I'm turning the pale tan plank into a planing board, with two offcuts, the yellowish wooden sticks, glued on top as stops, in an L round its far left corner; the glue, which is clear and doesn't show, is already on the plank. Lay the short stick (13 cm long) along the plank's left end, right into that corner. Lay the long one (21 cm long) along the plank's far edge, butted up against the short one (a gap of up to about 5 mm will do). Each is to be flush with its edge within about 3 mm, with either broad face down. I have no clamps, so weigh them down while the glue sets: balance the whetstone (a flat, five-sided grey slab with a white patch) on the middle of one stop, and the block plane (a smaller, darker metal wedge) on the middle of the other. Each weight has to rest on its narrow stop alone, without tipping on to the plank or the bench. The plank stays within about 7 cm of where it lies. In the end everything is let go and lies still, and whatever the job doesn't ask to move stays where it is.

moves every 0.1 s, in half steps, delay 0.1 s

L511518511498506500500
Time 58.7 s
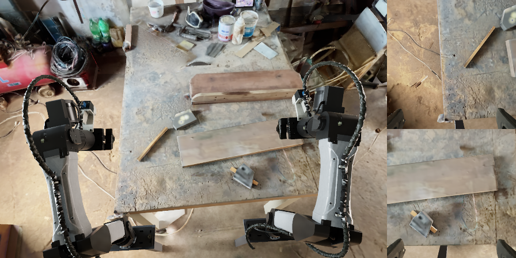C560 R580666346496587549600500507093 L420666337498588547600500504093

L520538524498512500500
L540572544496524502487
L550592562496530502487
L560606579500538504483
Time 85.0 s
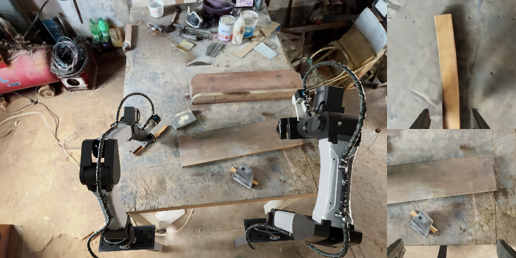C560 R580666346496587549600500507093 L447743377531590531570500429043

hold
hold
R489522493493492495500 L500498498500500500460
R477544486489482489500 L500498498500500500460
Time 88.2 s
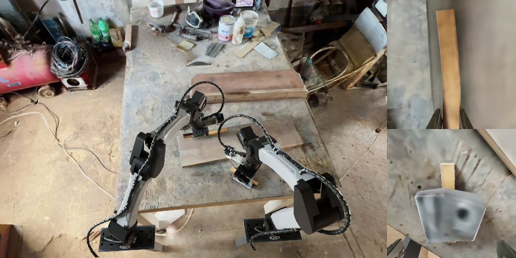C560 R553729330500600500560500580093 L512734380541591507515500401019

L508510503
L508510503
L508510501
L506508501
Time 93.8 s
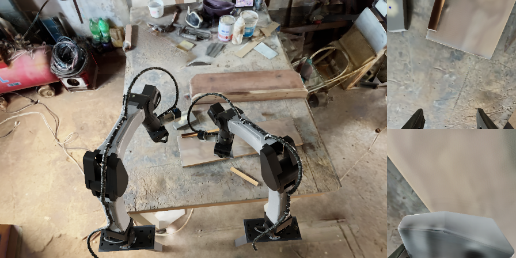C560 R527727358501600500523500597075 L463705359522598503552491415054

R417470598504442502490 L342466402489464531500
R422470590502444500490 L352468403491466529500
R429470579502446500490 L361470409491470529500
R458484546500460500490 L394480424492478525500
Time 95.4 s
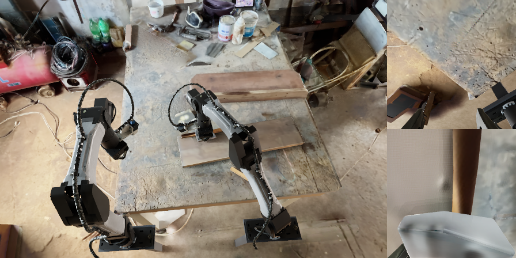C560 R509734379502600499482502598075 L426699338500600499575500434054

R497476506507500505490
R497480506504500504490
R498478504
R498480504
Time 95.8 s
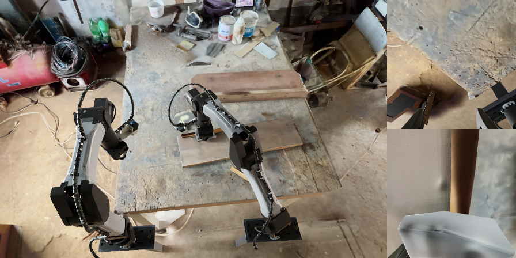C560 R509734380501600500481501598075 L426699338500600499575500434054

R498480504
R498482502
R498484502
R498488500
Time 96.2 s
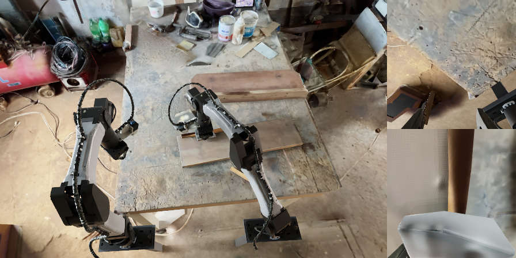C560 R508732380501600501481499598075 L426699338500600499575500434054

R498496498
R500502498
R502506498
R502506498
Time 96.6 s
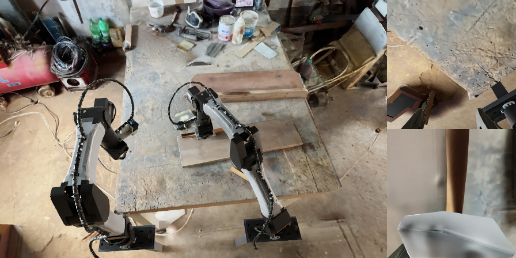C560 R508731380500600501481499598075 L426699338500600499575500434054

R500506498
R500506498
R502506498
R502504498
R502506498
R500504498
R500504500
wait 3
R498504502
R498508502502500502490
R498512502
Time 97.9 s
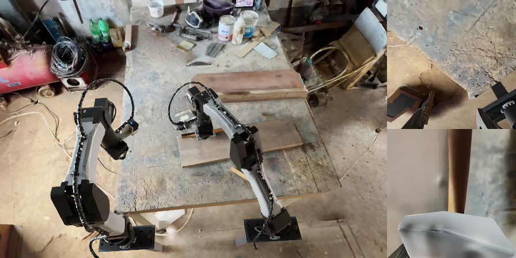C560 R508731380500600501481499598075 L426699338500600499575500434054

R496514502
R496508504
R495506507
R498508504
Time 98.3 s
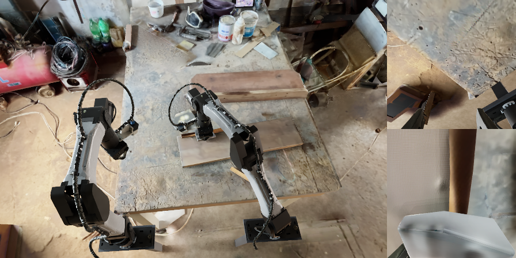C560 R508734380500600501481499598075 L426699338500600499575500434054

R498508502
R498506504
R498506502
R498506502
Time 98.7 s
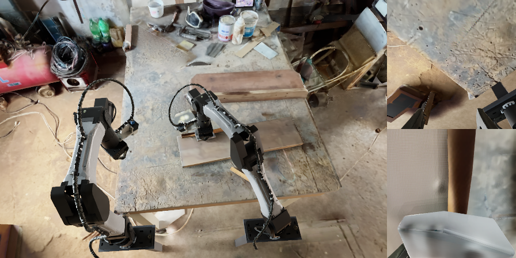C560 R508734380500600501481499598075 L426699338500600499575500434054

R498506502
R498506502
R498506502
R498506504
R498504502
R500504502
R500504502
R500504500
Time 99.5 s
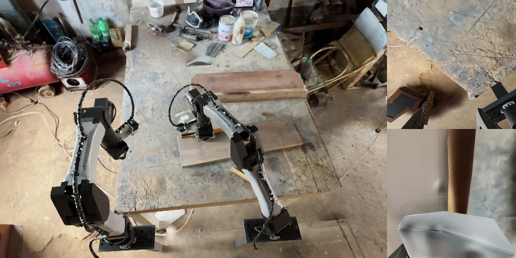C560 R508734380500600502481498598075 L426699338500600499575500434054

R500504500
R500504500
R500504500
R500504500
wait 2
R500504500498500500519
R500504500498500500519
R500504500500500502517
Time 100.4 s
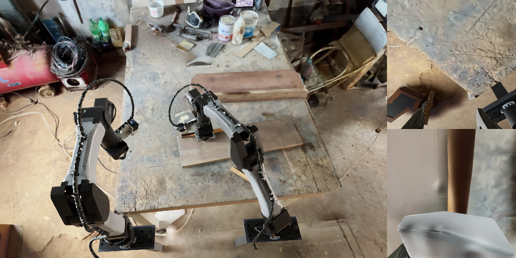C560 R508734380499600502481498598083 L426699338500600499575500434054

R502504496
R503506494
R505506491
R505506491496498496500
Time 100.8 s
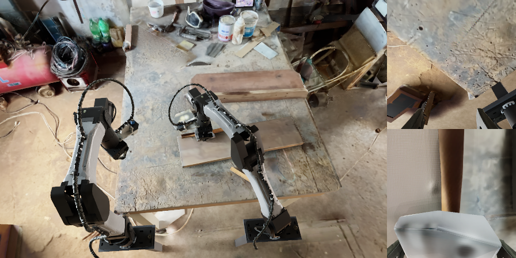C560 R507734381497600504481496598092 L426699338500600499575500434054

R503502492
R505482493
R504462496
R502430500
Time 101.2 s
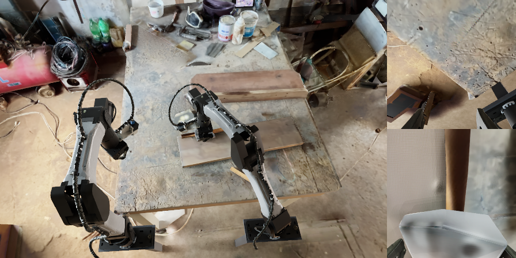C560 R507732380498600503481497598092 L426699338500600499575500434054

R504416498500500500500
R525438472494508499500
R549476441485516493500
R583514400482534496489
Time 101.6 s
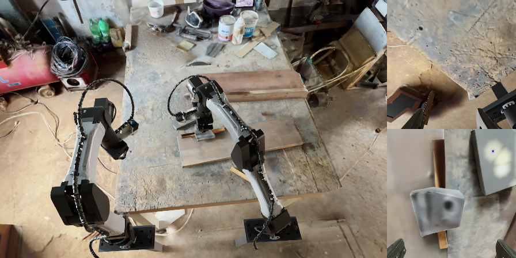C560 R507716381494600508482491598092 L426699338500600499575500434054

R597508397497548506489
R603502400509560515485
R591500421522566522491
R583512426520566522487
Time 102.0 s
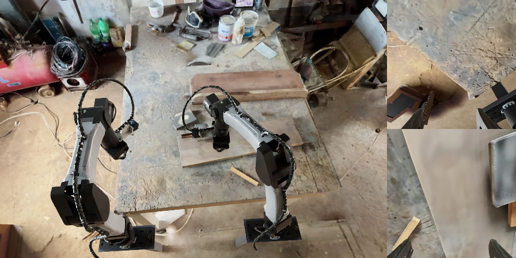C560 R527719357498600498503502600075 L426699338500600499575500434054

R585524420514566521491
R587526418510566519487
R590524413508566519491
R568540435505552516492
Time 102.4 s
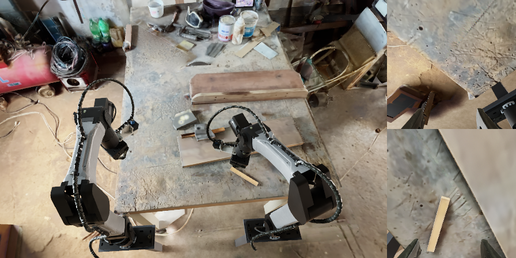C560 R544721338491599506536498593059 L426699338500600499575500434054

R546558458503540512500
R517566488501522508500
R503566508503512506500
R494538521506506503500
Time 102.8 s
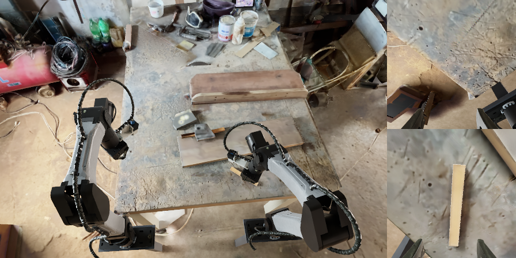C560 R553729327487599507553500585054 L426699338500600499575500434054

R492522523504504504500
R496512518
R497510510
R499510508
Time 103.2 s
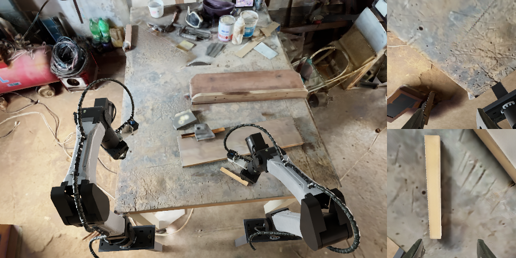C560 R552732329486598511554499584054 L426699338500600499575500434054

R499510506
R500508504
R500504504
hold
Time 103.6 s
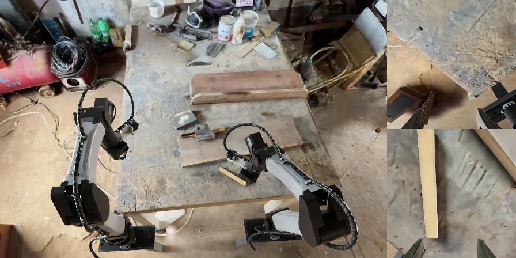C560 R552733330486599509555500584054 L426699338500600499575500434054

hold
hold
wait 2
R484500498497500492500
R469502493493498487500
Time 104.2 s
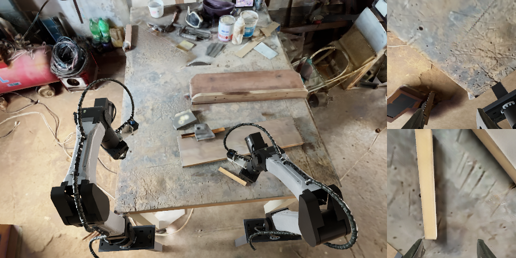C560 R552733330486599509555500583054 L426699338500600499575500434054

R461502492490498481500
R463500495490500479500
R475500494492504479500
R483500494492504481500
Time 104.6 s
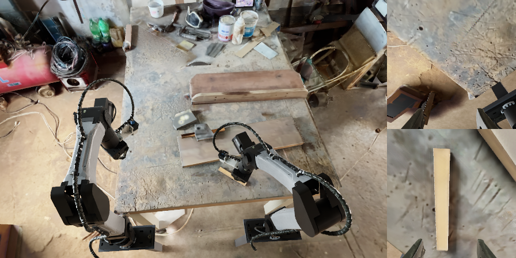C560 R545734330491600504553501585054 L426699338500600499575500434054

R491500493495504484500
R497500494497502486500
R501512494499502490500
R504522496499500490500
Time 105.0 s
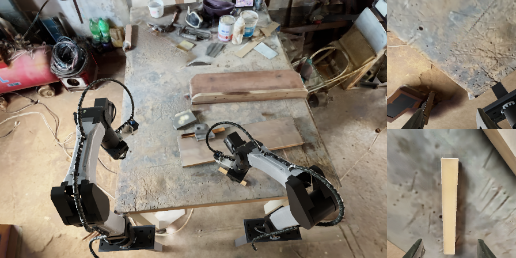C560 R542735329496600501554501584054 L426699338500600499575500434054

R506530497499500492487
R506536497501498494487
R508534495501498494493
R506530497501498494500
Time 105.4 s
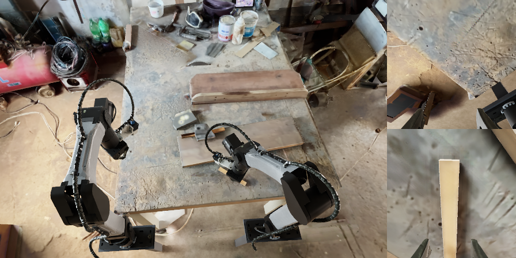C560 R542739329498600500555501583042 L426699338500600499575500434054

R504524500503498494500
R504520498502496496500
R506514495502496496500
R506510495501496494500
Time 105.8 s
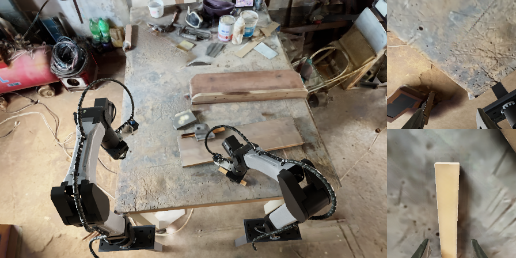C560 R542742329498600501556501583042 L426699338500600499575500434054

R507508493501496494500
R507506493499496494500
R509506491499496494500
R507506491499496494500
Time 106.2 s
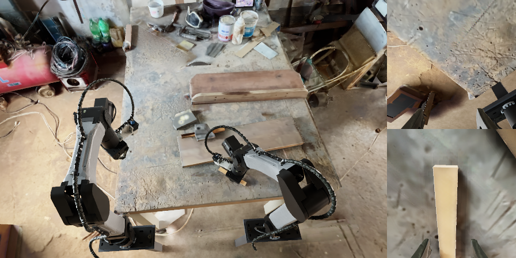C560 R542742330497600501556500583042 L426699338500600499575500434054

R507506491499498494500
R506504495
hold
hold
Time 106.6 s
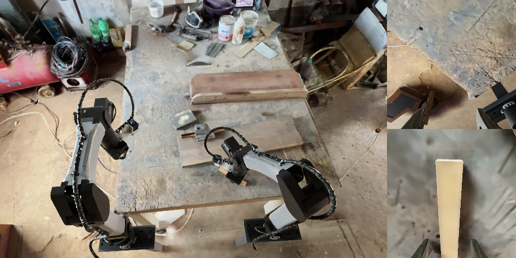C560 R542743329499600501555499584042 L426699338500600499575500434054

hold
hold
hold
R500500498498500500460
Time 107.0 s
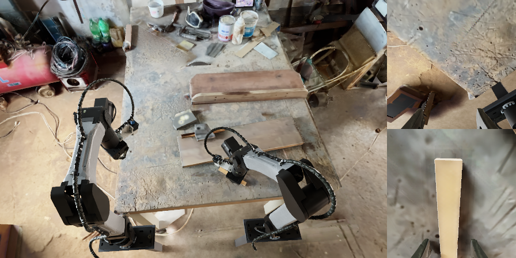C560 R542743329500600501555499584042 L426699338500600499575500434054

R500500498500500500460
R500500498500500500480
R500498500500500500485
R500498500500500500485
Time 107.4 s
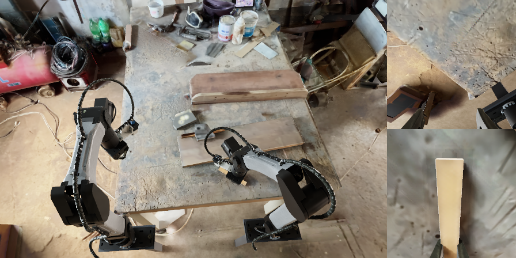C560 R543743328500600501555499584015 L426699338500600499575500434054

R500498498500500500485
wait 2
R500482500
R500468500
R500444500
R496422504
R479408516504504504490
R465406517502510502490
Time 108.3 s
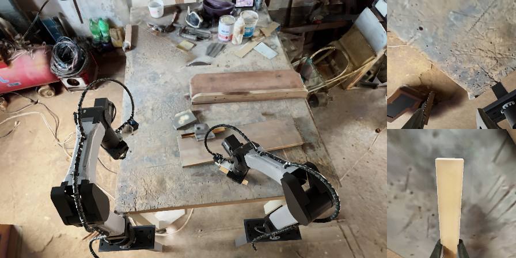C560 R543737328501600500555500584015 L426699338500600499575500434054

R424436529500526502490
R391464540498542500490
R368492549496556500490
R363500555498566500490
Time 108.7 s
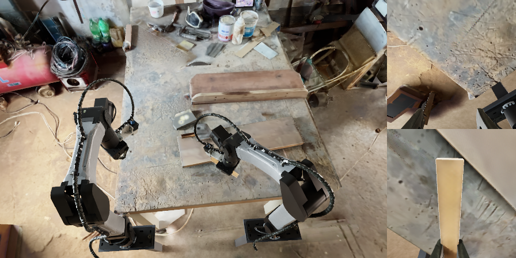C560 R529727334500600501561499579015 L426699338500600499575500434054

R361494559500570504490
R357490562502572504490
R357490560502572504490
R361494557500570504490
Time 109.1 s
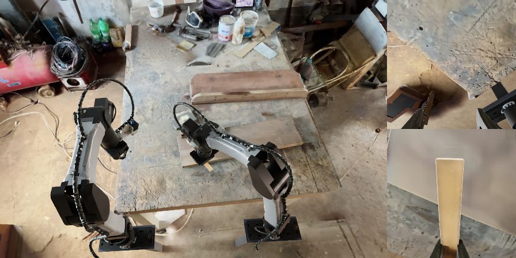C560 R505728343499600502581500558015 L426699338500600499575500434054

R374496550498566502490
R390496544496562500490
R428508527494550499490
R463520510494536497490
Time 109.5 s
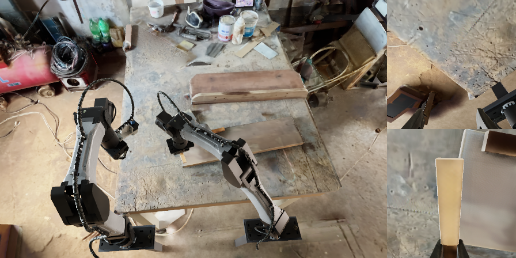C560 R481728353496600504594503533015 L426699338500600499575500434054

R497528494491524493490
R502530498495514494490
R498526502498508500490
R496524504
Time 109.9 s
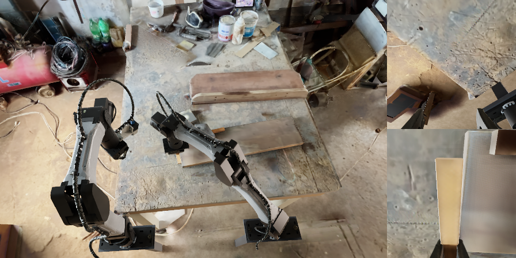C560 R479731353499600501598500522015 L426699338500600499575500434054

R494524505
R491514509
R489506511505502506490
R491504509
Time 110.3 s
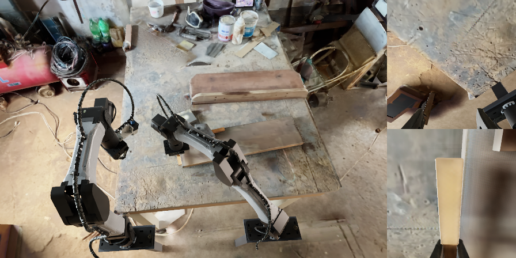C560 R480735353500600501598500522015 L426699338500600499575500434054

R493504507
R491498509
R493498507
R495498507
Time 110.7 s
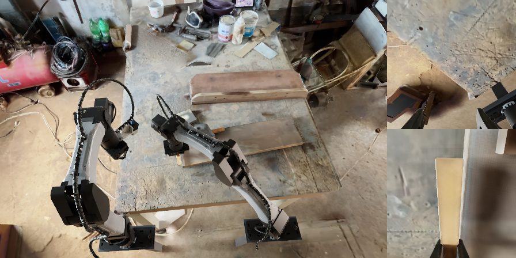C560 R479735353500600501598500521015 L426699338500600499575500434054

R496498504
hold
hold
hold
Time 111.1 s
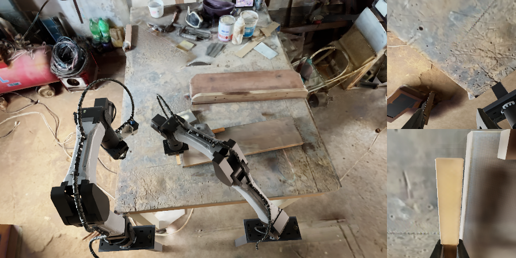C560 R479735354498600502598501521015 L426699338500600499575500434054

hold
R509500507
R516500517500502500490
R520500524
R521498526
R521498528500502500490
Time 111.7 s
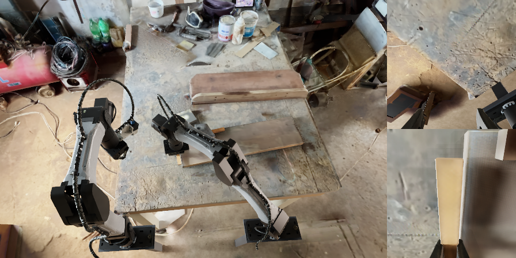C560 R479736354499600502598501520015 L426699338500600499575500434054

R518500524
R511500515
R507502509
R505504508
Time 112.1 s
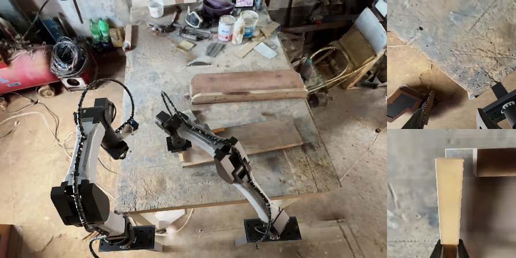C560 R482736357499600502598501518015 L426699338500600499575500434054

R505506508
R505506508
R505506506
R507506505
R507506505
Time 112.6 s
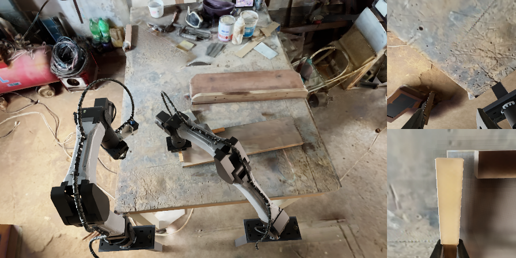C560 R482736357498600502598501519015 L426699338500600499575500434054

R507504505
R504504504
hold
hold
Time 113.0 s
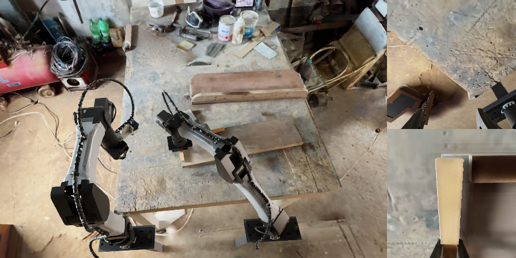C560 R482736358499600502598501519015 L426699338500600499575500434054

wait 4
R500502500
R502502502
R502504502
R502504502
R502504502
R502506502
R502506502
R502504502
hold
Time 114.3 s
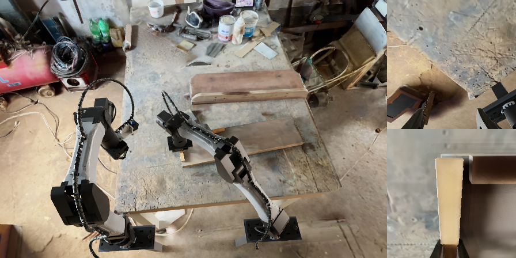C560 R483737358499600502598501520015 L426699338500600499575500434054

hold
hold
hold
hold
hold
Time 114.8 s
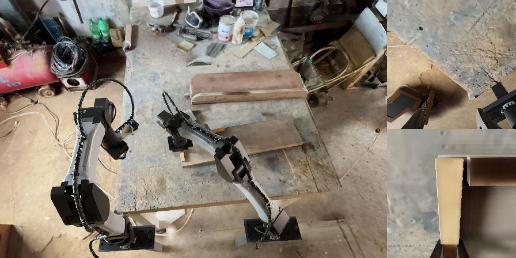C560 R483737358499600502598501519015 L426699338500600499575500434054

hold
R498498500500500500539
R498500500500500500539
R498498500500500500530
hold
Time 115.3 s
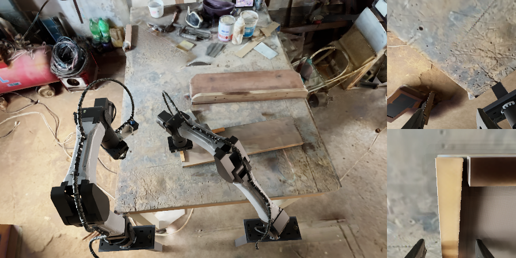C560 R483738358499600501598501519052 L426699338500600499575500434054

R498494502
R498494500
hold
R502496498
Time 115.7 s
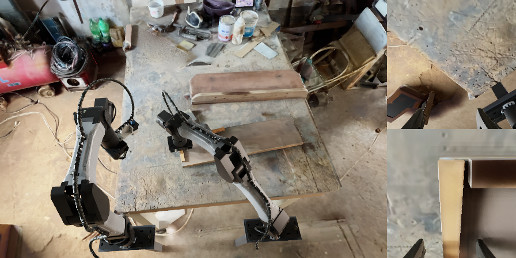C560 R483737359499600502598501519053 L426699338500600499575500434054

R502494498
R500482500
R500470500
R500454500 L516506519502502496500
